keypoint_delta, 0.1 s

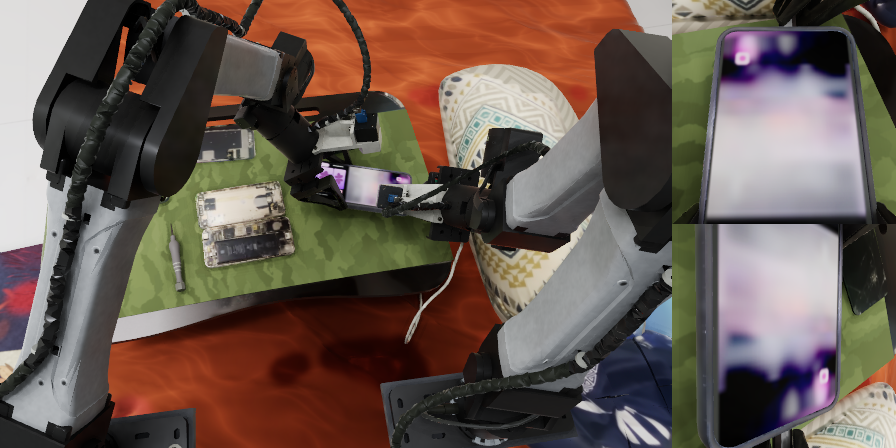R 172 620 346, -34 77 54, 10 -54 83, 12. L 54 623 369, 66 73 -20, -13 -16 -98, 80. Camera 689, 6 90 43, 100 -7 0

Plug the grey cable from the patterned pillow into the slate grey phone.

R500500500500510485503491515 L501500498503508541493494461
